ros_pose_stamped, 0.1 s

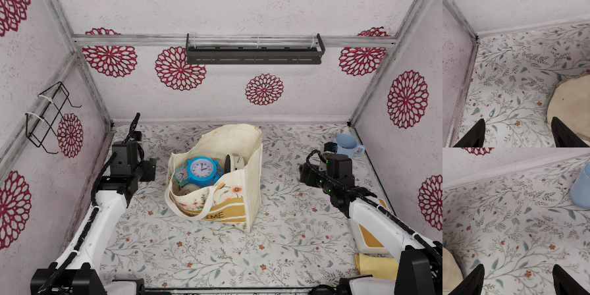R 381 -261 151, 79 7 -61, -8 -98 -21, 75. L 373 321 208, 76 12 -64, 2 -99 -15, 74. Camera -128 62 891, 64 -1 -77, -1 -100 0
right_pose: {position: {x: 0.3815, y: -0.2610, z: 0.1515}, orientation: {x: -0.893, y: 0.080, z: -0.436, w: 0.076}}
right_gripper: {position: 0.0746}
left_pose: {position: {x: 0.3727, y: 0.3209, z: 0.2079}, orientation: {x: -0.906, y: 0.021, z: -0.417, w: 0.075}}
left_gripper: {position: 0.0736}

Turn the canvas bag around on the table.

right_pose: {position: {x: 0.3761, y: -0.2151, z: 0.1876}, orientation: {x: -0.937, y: 0.112, z: -0.307, w: 0.124}}
right_gripper: {position: 0.0639}
left_pose: {position: {x: 0.3396, y: 0.2901, z: 0.2613}, orientation: {x: -0.936, y: 0.150, z: -0.300, w: 0.103}}
left_gripper: {position: 0.0610}
